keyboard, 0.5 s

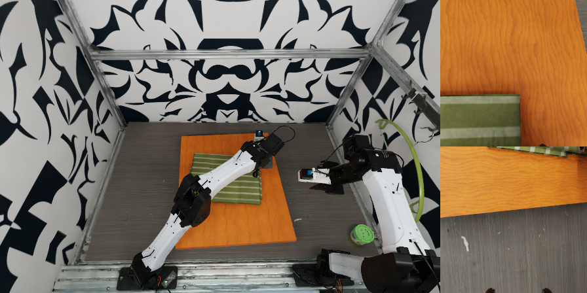R 325 668 375, -37 89 26, 3 -27 96, 33. L 168 764 534, 13 82 56, 99 -11 -7, 30. Camera 897, 1 78 62, 100 -1 0

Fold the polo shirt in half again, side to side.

R> s1 L> f12 s1 x1
